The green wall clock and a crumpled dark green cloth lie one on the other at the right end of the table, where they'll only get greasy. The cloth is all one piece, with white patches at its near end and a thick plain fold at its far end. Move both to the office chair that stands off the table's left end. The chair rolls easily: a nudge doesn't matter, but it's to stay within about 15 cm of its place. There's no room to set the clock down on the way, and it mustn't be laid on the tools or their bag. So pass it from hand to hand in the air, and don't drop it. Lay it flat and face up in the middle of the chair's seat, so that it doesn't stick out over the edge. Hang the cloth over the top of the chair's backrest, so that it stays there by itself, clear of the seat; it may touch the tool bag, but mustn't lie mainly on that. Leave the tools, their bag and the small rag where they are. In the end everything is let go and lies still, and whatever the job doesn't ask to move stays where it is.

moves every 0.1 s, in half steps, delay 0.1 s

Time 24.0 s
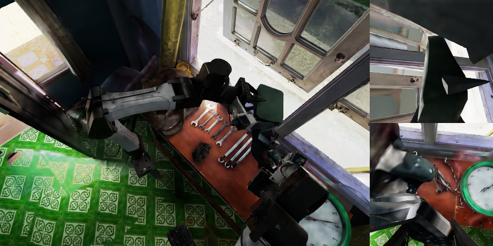C566 R564643267534583544579501439053 L562622322598520492478596482027

L485476496
L486472495502500494490
L486470495500500493490
L488472496500500493490
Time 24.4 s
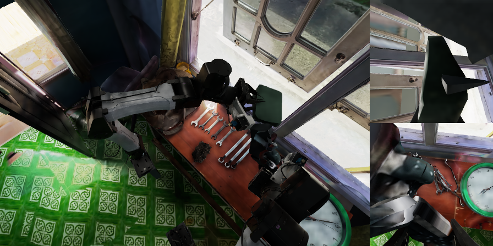C566 R565643268534583545579501439053 L561622322597522493477596484027

L491478496
L497488498
hold
hold
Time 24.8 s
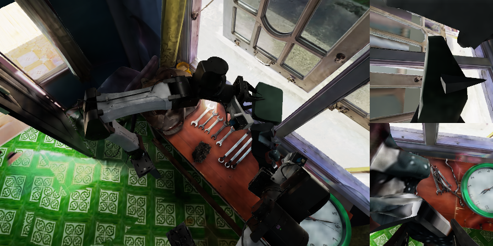C566 R565643268534583545580501440053 L560619321598519493480597485027

L502504501
L502504501
L502504501
L502504501
L502504501
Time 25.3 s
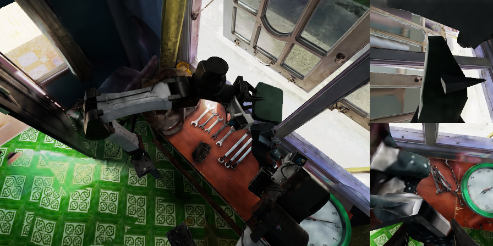C566 R565643268534583545580501440053 L560618321598519493480597485027

L502504501
L502504501
L502504501
L503504500
L503504500
L503504500
L502504501
L502504501
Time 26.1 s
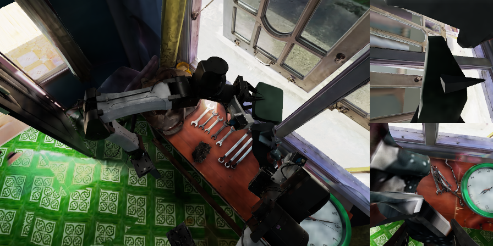C566 R565643268534583545580501440053 L560618321598518493481597484027

L502504501
L501506498
L501506498
L502504501
L502506501
L500506500
hold
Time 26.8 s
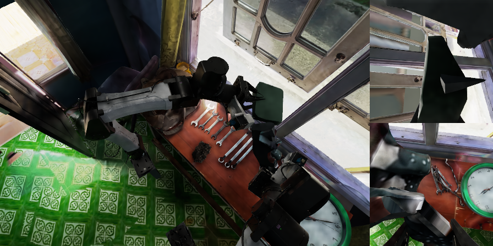C566 R565643268533583545580501440053 L560618321598519493481597484027

hold
hold
hold
hold
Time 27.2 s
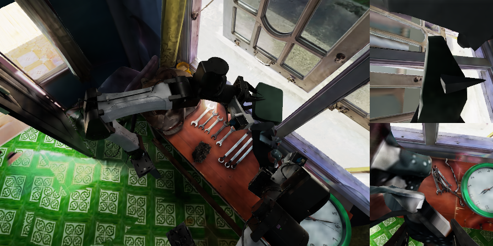C566 R565643268533583545580501440053 L560619321598519493480597484027

hold
hold
hold
R498500499500500500533
R498500499500500500533
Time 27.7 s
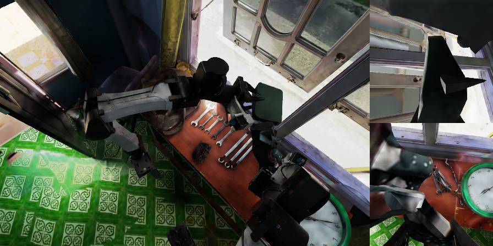C566 R565643268533583545580501440059 L560619321598519493480597484027

R498500499500500500519
hold
L500496500
L500496500
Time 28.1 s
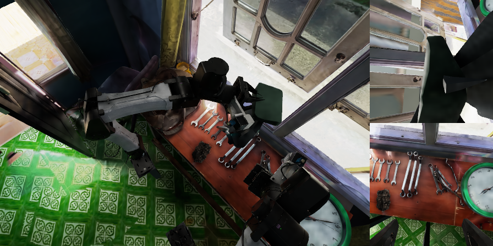C566 R565643268533583545580501440085 L560619321598519493480597484027

R498498469 L476494515500492500490
R497500438500502500500 L452492531500482500490
R506508415506518505500 L415488554500470500490
R512514414514528508500 L388480576500458500490
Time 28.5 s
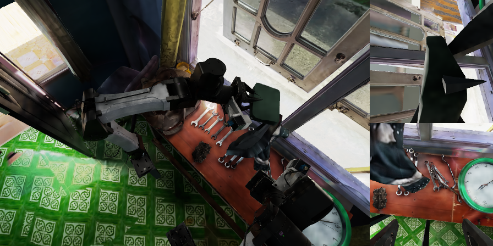C566 R566645261534584543577501436085 L557620322598519496480597484027

R529528432522544514500 L376480589500452500490
R544538451528554516500 L376488589498450503490
R558540463534564518500 L380502590496450505490
R565536466536570515500 L381510588494450508490
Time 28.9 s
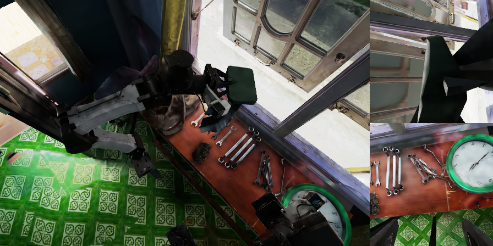C566 R570652247537584538558511419085 L537613335597515519488598482027

R569530464538574513500 L381516588494450508490
R572528464538576513500 L378514586492450507490
R574532465538576513500 L378516583492452507490
R575538464536578515500 L377516580492454507490
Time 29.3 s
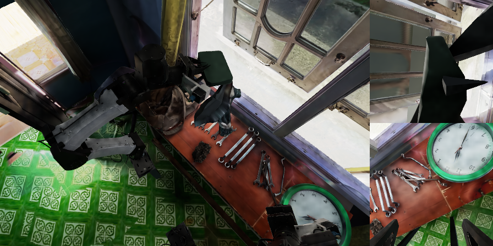C566 R578660238543584534522527406085 L517612350589515543494598479027

R568550473536578515500 L378518579492456507490
R564556481536580515500 L383520572494460505490
R561564488535580514500 L387522568494464505490
R561566488535584514500 L389520564494468505490
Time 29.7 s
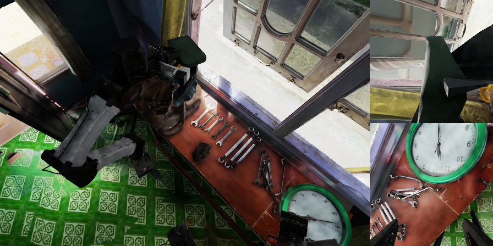C566 R586671233545584529482541410085 L495612365572516568500597477027

R562566487532586514500 L391516566495470504490
R564566485530586513500 L395510564498472503490
R564566485530588513500 L402510571498478503490
R562570484530588513500 L406510579498482503490
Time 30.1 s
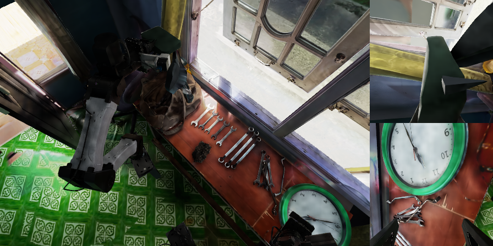C566 R592684232545586522445547431085 L474613377554517582506597476027

R555562484527580510500 L408502589500488503490
R549554484524572508500 L413490590506494502490
R540536487519556504500 L417480590510498503490
R532524491513542502500 L422480591512502504490
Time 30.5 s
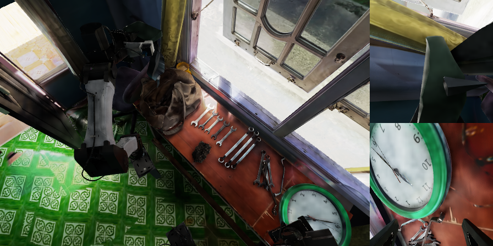C566 R598696231544588516420547461085 L456619393542523588510595470027

R523510492508528499500 L434480588514504505490
R519500494504518498500 L444482588514506505490
R515496496501510496500 L462490581514508505490
R514496495500506497500 L474494575512510504490
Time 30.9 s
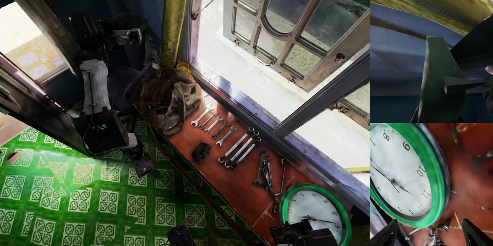C566 R600698230544588515416547474085 L445620407540522589511595471027

R514498495498504496500 L486494565511510506490
R511498496 L492492557509510504490
R510496497 L497492548509510504490
R508496499 L502494541509510504490
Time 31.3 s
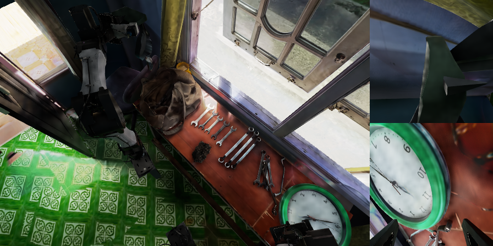C566 R600698230545588514415547476085 L441623419543521588510596472027

R507496500 L505496534508510503490
R504496501 L504496528506508505490
R504494501 L503492522505506504490
R503494502 L504490518505506504490
